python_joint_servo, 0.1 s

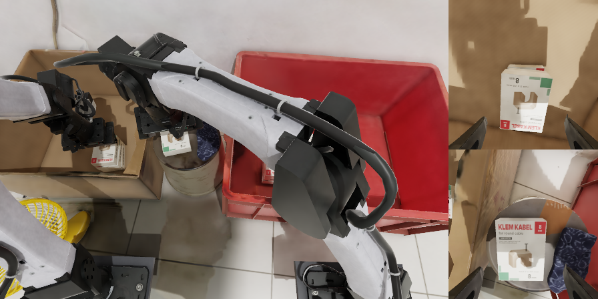R joints 53 135 125 -69 9 38, 324 130 253, 23 7 -97, 26 -97 0, 84. L joints 18 116 61 -26 1 6, 347 370 117, 16 4 -99, 21 -98 0, 83. Camera 46 6 730, 43 1 -90, 3 -100 0
right.servo_j([0.928, 2.360, 2.188, -1.209, 0.158, 0.656])
right.gripper.move(0.084)
left.servo_j([0.315, 2.024, 1.058, -0.449, 0.021, 0.103])
left.gripper.move(0.083)

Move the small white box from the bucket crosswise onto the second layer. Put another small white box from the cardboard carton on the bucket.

right.servo_j([0.942, 2.357, 2.159, -1.185, 0.169, 0.665])
left.servo_j([0.322, 2.041, 1.045, -0.422, 0.028, 0.110])
left.gripper.move(0.084)
